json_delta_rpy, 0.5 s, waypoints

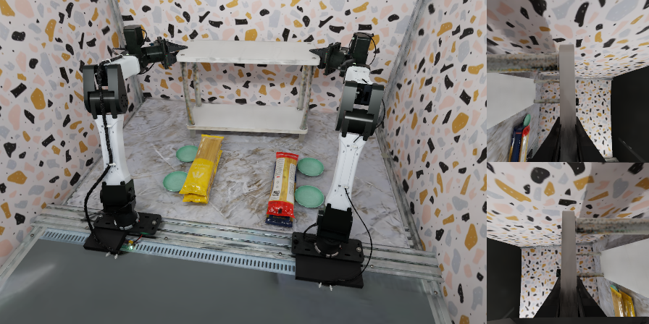R 594 -227 344, 59 81 -5, -7 -1 -100, 17. L 559 243 344, 54 -84 -3, 7 0 100, 17. Camera -476 -133 770, 73 11 -68, 15 -99 0

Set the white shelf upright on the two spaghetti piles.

{"right": {"position": {"x": -13.9, "y": -2.8, "z": 31.3}, "rotation": {"roll": 0.3, "pitch": 0.7, "yaw": -0.8}, "grip": 0.00}, "left": {"position": {"x": -8.8, "y": -5.5, "z": 34.4}, "rotation": {"roll": 0.2, "pitch": 0.7, "yaw": -0.1}, "grip": 0.00}}
